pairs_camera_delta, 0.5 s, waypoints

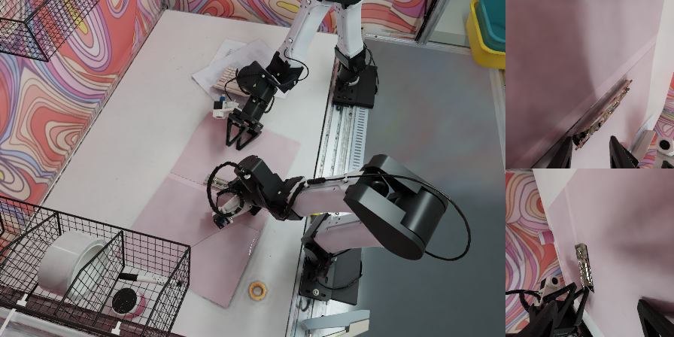R -51 -68 927, -49 87 9, 31 8 95, 76. L -47 56 878, -51 -3 86, -54 -77 -35, 35. Camera 810, 0 -51 -86

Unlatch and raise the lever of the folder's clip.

R: position x=+2 y=+0 z=+7 rotation rx=+1.0 ry=+1.0 rz=-0.6 grip=-1 | L: position x=-30 y=-38 z=-24 rotation rx=-11.1 ry=+11.2 rz=-5.6 grip=+1
